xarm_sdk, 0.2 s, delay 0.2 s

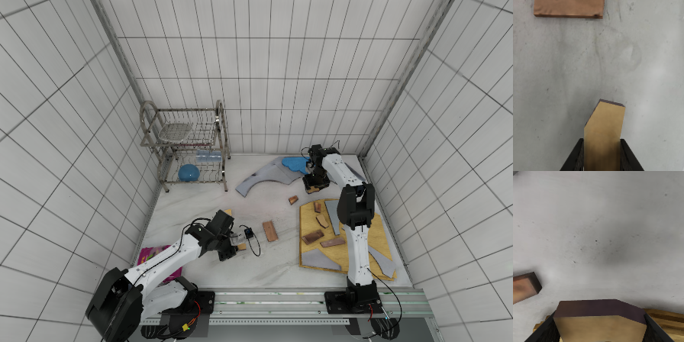R 461 -227 58, 2 0 -100, 19 -98 0, 61. L 175 131 66, 15 -40 -90, -95 -32 -2, 31. Camera -115 49 892, 64 0 -77, 0 -100 0
right.set_servo_cartesian([461.1, -226.9, 58.2, 179.9, -0.9, 11.0])
right.set_gripper_position(561)
left.set_servo_cartesian([174.8, 131.0, 66.3, -178.8, -25.6, -71.9])
left.set_gripper_position(290)

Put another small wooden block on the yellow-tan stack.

right.set_servo_cartesian([353.0, -266.5, 107.0, 179.6, -1.4, 11.2])
right.set_gripper_position(178)
left.set_servo_cartesian([210.0, 34.8, 108.5, -179.7, -26.1, -70.6])
left.set_gripper_position(0)
